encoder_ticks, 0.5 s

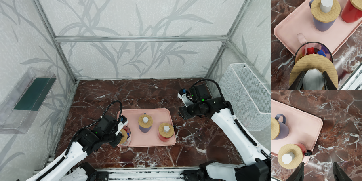R joints 16 74 72 -61 -2 -7, 290 -216 209, 42 16 -89, 38 -92 1, 47. L joints -37 51 43 -45 2 4, 189 144 152, 42 -40 -82, -69 -72 -1, 34. Camera -116 57 889, 64 -1 -77, -1 -100 0
2230,2886,2867,1359,2023,1972,47,1623,2627,2535,1532,2068,2094,34

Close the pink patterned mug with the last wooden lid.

2230,2886,2867,1359,2023,1972,48,1613,2664,2520,1624,2055,2081,0
